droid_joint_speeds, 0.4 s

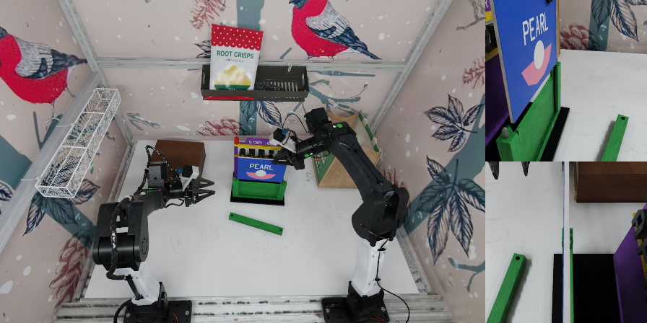R joints 16 117 119 -68 -46 -59, 413 -68 254, 7 78 -63, 100 -9 -1, 4. L joints 2 101 53 4 83 43, 354 154 180, 13 -99 -9, -99 -14 3, 35. Camera -128 72 919, 63 -3 -78, -2 -100 2

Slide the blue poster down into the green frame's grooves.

[-0.01, -0.05, -0.15, 0.12, -0.01, 0.00, 1.00, 0.00, 0.00, 0.00, 0.00, 0.00, 0.00, 0.62]
